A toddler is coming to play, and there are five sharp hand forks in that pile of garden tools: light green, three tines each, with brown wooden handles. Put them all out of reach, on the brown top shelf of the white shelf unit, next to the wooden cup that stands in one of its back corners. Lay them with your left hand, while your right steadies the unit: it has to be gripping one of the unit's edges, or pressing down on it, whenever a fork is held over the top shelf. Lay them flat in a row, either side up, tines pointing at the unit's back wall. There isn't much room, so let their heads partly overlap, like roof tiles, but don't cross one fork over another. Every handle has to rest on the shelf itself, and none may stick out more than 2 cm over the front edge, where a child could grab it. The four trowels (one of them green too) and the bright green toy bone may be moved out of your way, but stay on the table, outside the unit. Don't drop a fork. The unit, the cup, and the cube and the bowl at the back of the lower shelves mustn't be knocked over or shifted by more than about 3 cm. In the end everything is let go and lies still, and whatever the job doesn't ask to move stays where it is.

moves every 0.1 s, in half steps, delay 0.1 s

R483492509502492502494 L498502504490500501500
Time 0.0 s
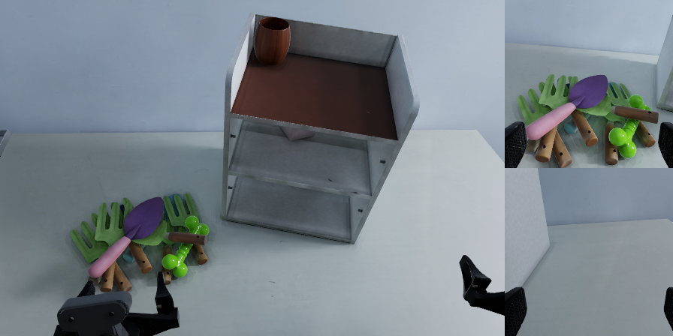C545 R617638337502521598600501498100 L460639321488526596599492515100

R467484515506482504494 L496504506482498502500
R437496531497470510485 L489504513466498503493
R418510541487462513488 L486504519455498506493
R404540544475462512481 L480506526445500509488
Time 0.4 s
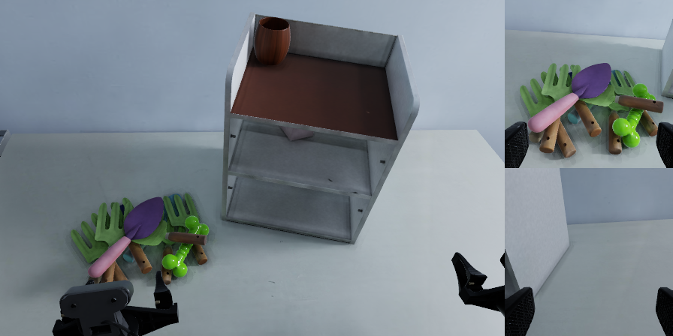C545 R610638340488524596599505511085 L459640322487538592599495516095

R400558540467468511486 L473510532441502513491
R411542537475478514481 L469512537438508517485
R435526531483494507487 L478510526459508511489
R468508525494504499494 L493506513480506502495
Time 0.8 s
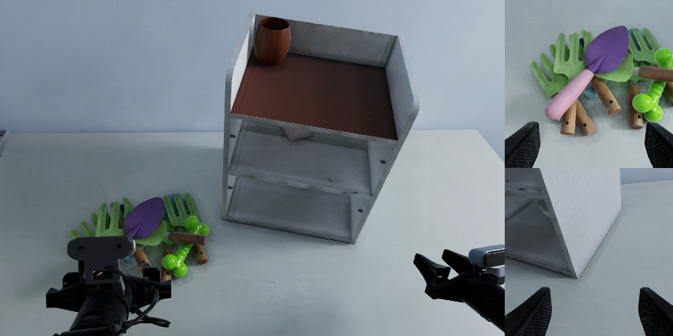C545 R593648345467540586594516529060 L455641327483565575599509514077

R457516534488508495500 L488510519474508504500
R438532547485520493493 L477514534457516506487
R419538559487530493493 L468516545447524510487
R424538564499544488500 L466518551447534508481
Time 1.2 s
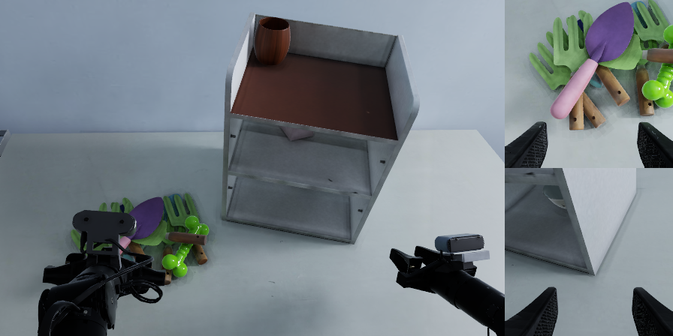C545 R583653350470549582596517524052 L452643331485577562599515505065

R434540565507554485500 L463522553449538504486
R453534556513552485500 L463526553454544498492
R468528545517548483500 L465530553457546492500
R483520533515536485500 L472530546465542487500
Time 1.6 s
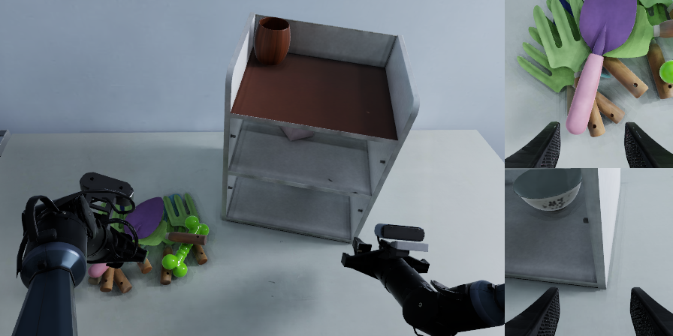C545 R571660360497549587600508499050 L445647341494592539596516479048

R492514523513528489500 L476528540471538485500
R499506514507516493500 L483522529481528486500
R501500508504508494500 L490518521487520487500
R504498504 L497510510493510489500
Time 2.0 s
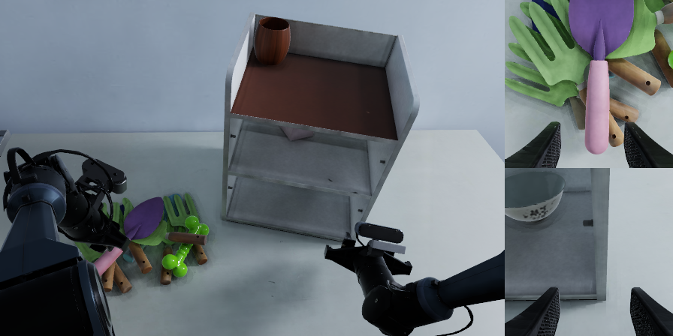C545 R569663363512545589599504484050 L440651348506597525591506458047

R504498504 L502506504495504494500
R502498502 L504502500497500494500
L504502500
hold
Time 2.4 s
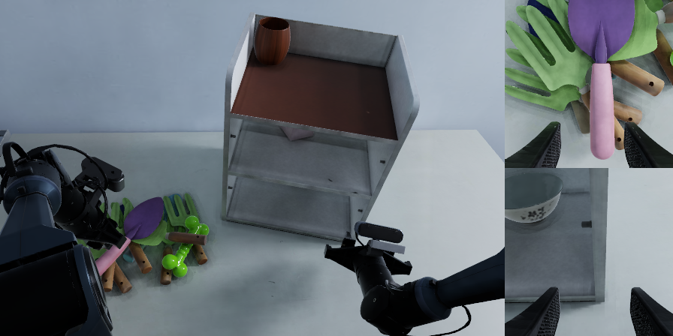C545 R570663363513544589599503483050 L439652349508597523589503455047

hold
hold
hold
hold
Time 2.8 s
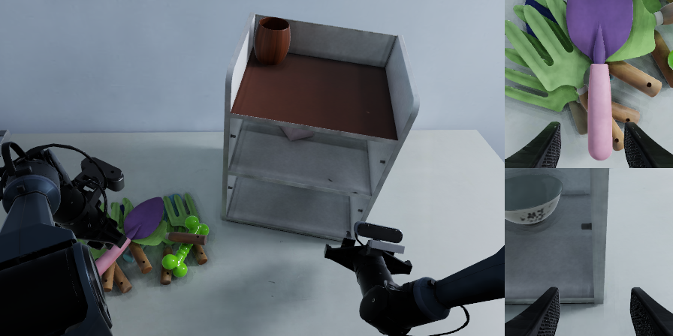C545 R570663364514543589599502483050 L440652349510597522590501456047

hold
hold
R506508521500500500491 L504518498498500500489
R513516541500500498491 L506536497494500499489
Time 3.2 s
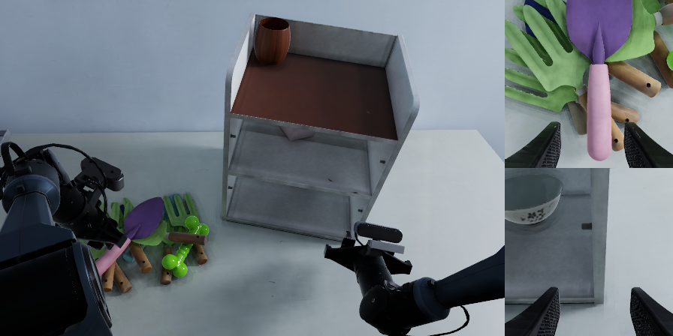C545 R570663364514543589599502483048 L440652349510597522590501456045

R513520557498498498491 L508552495492498499495
R510522565498498500494 L508562495492496499500
R505518559 L508558499494498501500
R504516551 L506552501
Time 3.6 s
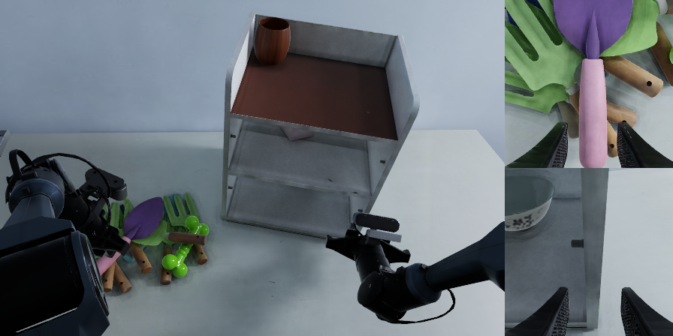C545 R573665373516542589598499482036 L441660348512598517590497457037

R501512536 L504544500
R500508528496496502500 L502538500
R497506516 L504530500
R495506508 L504522502
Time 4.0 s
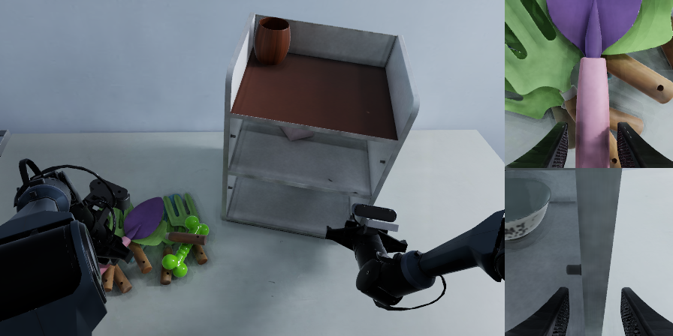C545 R574667379516543589598500483036 L441667348511598516591497458037

R496506504 L506514501
R496506502 L506510501
R496504502 L506506501
R496504502 L506506501
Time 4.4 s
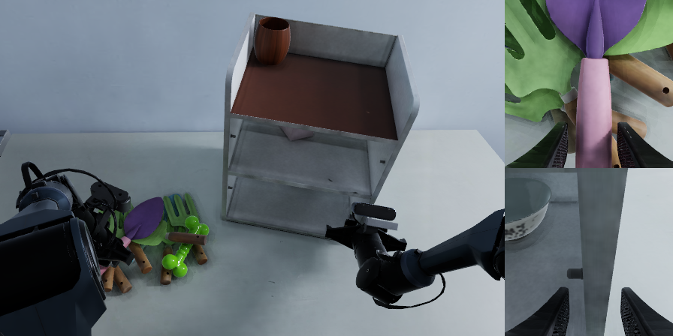C545 R573667379516543589599500483036 L441668348511598516591497458037

R498502502498498500464 L506506501500500500464
R498502502500498500464 L506506501500500500464
R500500500500500500480 L504504500500500500477
R498500500500500500490 L502504498500500500477
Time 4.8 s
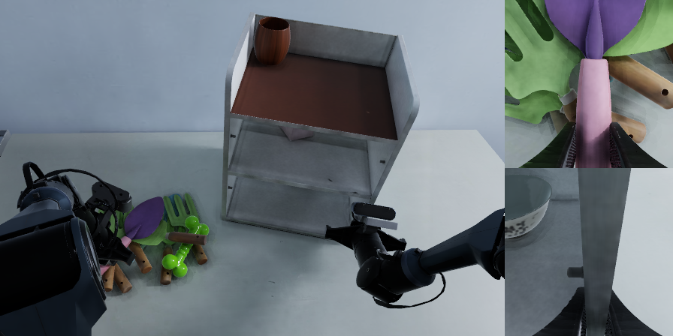C545 R573667379515544589599500483011 L441668348511598516591497458024

R498500500500498500490 L502504498500500500477
R498500500500498500490 L500504498
L500490496
L500478496
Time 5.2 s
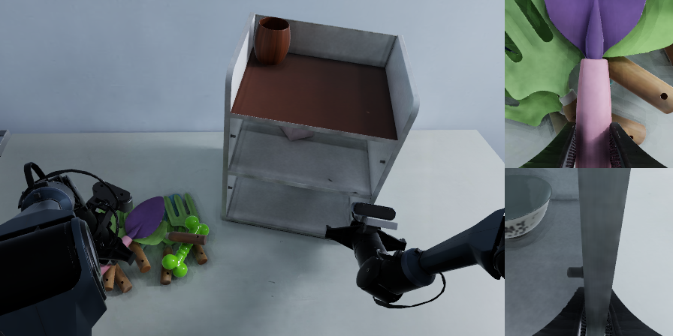C545 R573667379515544589599500483011 L441668349511598517591497458024

L500454496
L498432498
L494410499
L492398499
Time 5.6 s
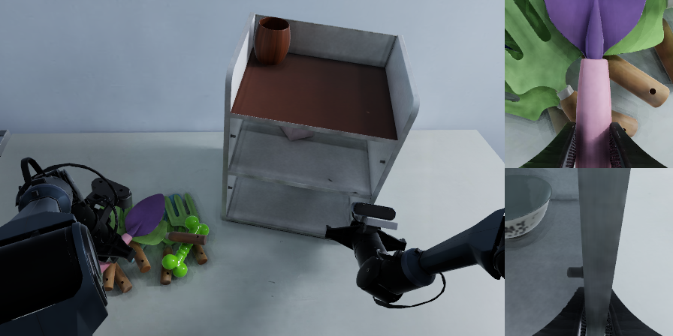C545 R573667379515544589599500483011 L442663348512598516591496458024

L492412499
L492426497
L492452497
L492468497
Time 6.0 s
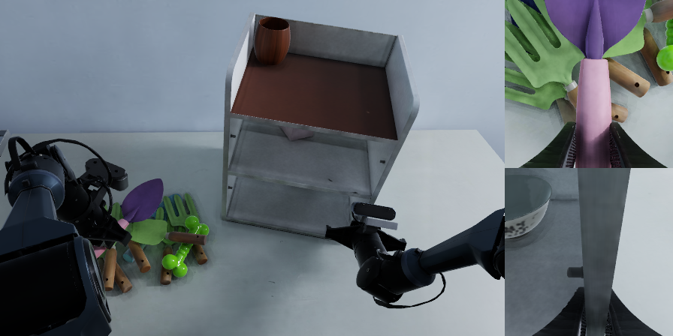C545 R573667379515544589599500483011 L442652348512598516590496457024

L492476497
L492478499
L492478501
L492484501
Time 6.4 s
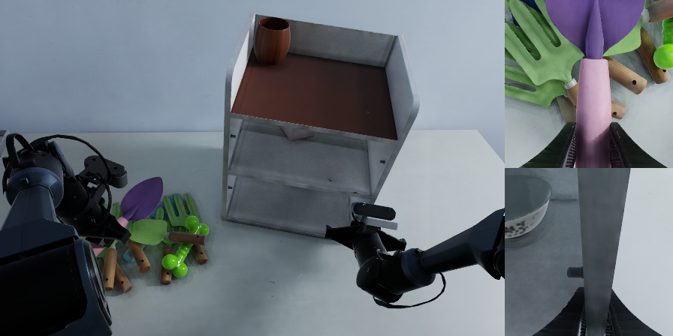C545 R573667379515544589599500483011 L442650348512598516590496457024

L494490499
L498496500
hold
hold
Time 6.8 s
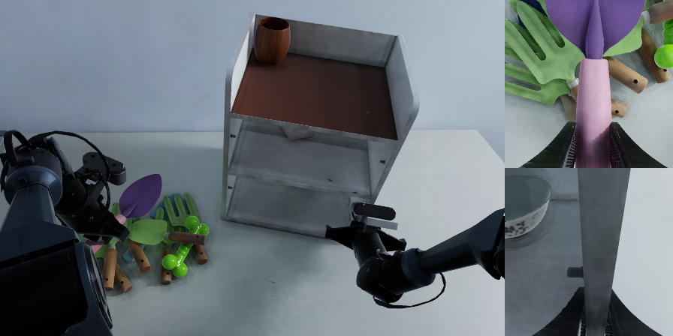C545 R573667379515544589599500483011 L441649348511598517590497457024

hold
L476502500500490500490
L454502502502482500490
L417508505506466501490
L391514507508454501490
L377532510510444499490
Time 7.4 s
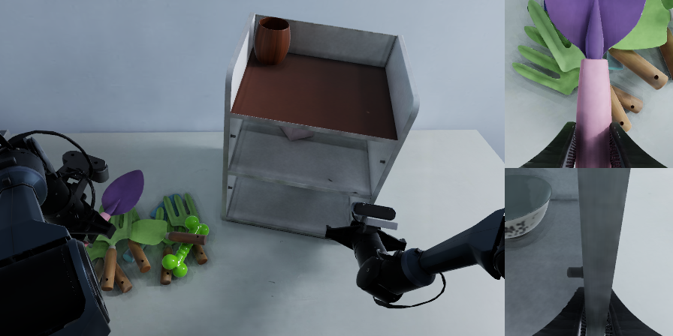C545 R573667379515544589599500483011 L433648347508598519595498469024

L372544515512440499490
L394566517512442497490
L414584517514446497490
L442592515512450499490
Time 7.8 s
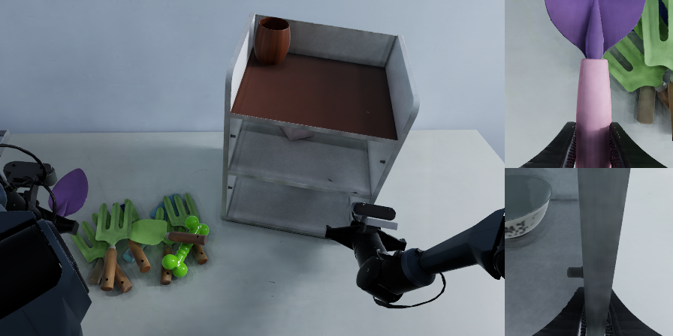C545 R573667379515544589599500483011 L413656348501597525600499500024

L465598509510454499490
L481592506508460499490
L488584505508464499490
L492570503506476499490
